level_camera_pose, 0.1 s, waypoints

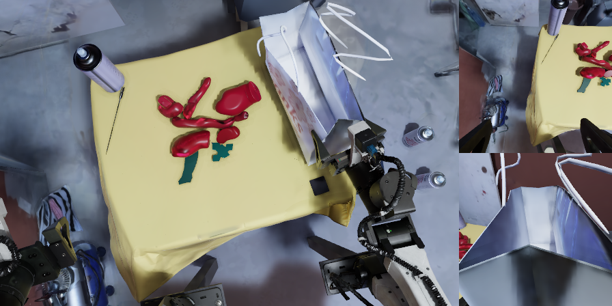R 182 730 167, -40 17 90, 91 -1 41, 92. L -349 574 -42, -19 79 58, 95 1 30, 93. Camera 928, -5 99 15, 100 5 0
R546683292460517590591499541092 L413644240481579558595501530093

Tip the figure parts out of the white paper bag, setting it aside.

R547678293464502593593497536052 L413644240480579558595501530094
